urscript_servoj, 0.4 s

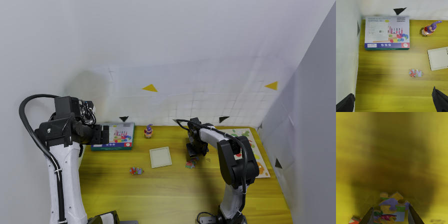R joints 13 109 67 -47 1 2, 324 -154 19, 1 0 -100, 20 -98 0, 38. L joints 13 77 99 -84 6 11, 276 273 325, 48 0 -87, 1 -100 0, 92. Camera -77 23 903, 62 -4 -78, -5 -100 2
servoj([0.2320, 1.9092, 1.1743, -0.8270, 0.0120, 0.0306]) # right
rq_move(149) # right
servoj([0.2183, 1.3428, 1.7281, -1.4657, 0.1120, 0.1884]) # left
rq_move(0) # left

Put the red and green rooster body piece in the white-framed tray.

servoj([0.2358, 1.9076, 1.1455, -0.8292, 0.0237, 0.0345]) # right
rq_move(150) # right
